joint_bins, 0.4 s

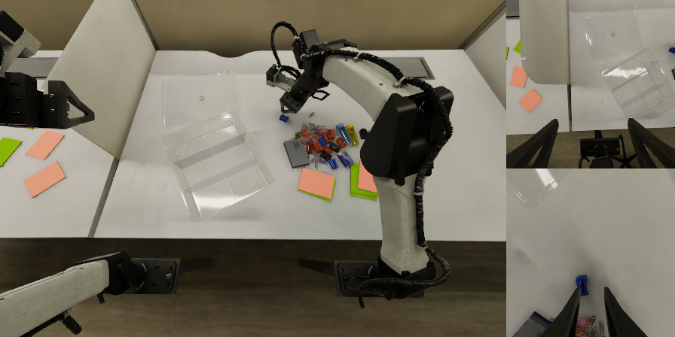R joints 19 143 129 -58 -10 -36, 520 -102 50, 25 26 -93, 83 -56 6, 32. L joints 12 77 97 -84 7 12, 275 348 296, 46 -2 -89, -3 -100 1, 94. Camera 57 5 554, 41 1 -91, 1 -100 -1

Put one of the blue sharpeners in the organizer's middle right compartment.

130 125 110 134 132 123 87 128 128 128 128 128 128 255
